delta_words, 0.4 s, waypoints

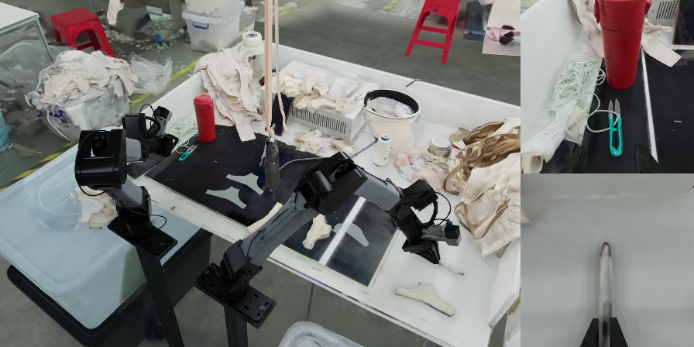R 479 938 673, 61 66 -44, -57 -2 -82, 10. L -298 828 1072, 36 44 82, 91 4 -42, 41. Camera 944, 0 68 74, 100 0 0

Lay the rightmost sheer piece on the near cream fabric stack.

R right 3 up 14 away 2 tipaway 0 open 29 L right 0 open 1
